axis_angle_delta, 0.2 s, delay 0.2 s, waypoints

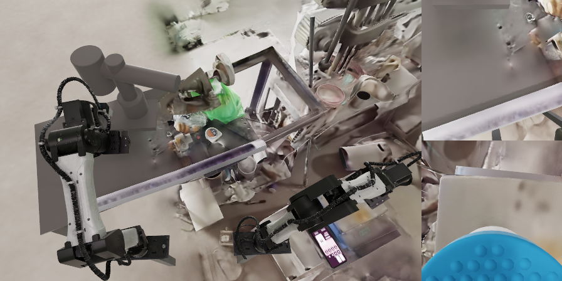R 155 -610 99, 21 -40 -89, -89 -46 -1, 78. L 274 262 302, 48 -2 -88, -1 -100 2, 94. Camera -117 -37 967, 50 -1 -86, -4 -100 -1

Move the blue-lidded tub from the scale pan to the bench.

right position: 4.8 6.0 2.7; rotation: 0.00 0.00 1.00 9.6; gripper: 7.2
